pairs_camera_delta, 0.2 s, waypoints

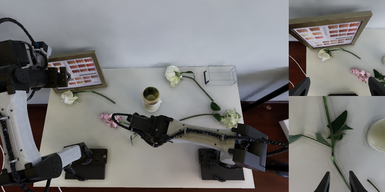R 28 148 814, -10 15 98, 44 -88 18, 32. L -326 -70 675, 7 -13 99, 100 -3 -7, 94. Camera 910, -4 -32 -95

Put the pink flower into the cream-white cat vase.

R: position x=-16 y=+4 z=+0 rotation rx=-0.6 ry=-1.7 rz=-2.0
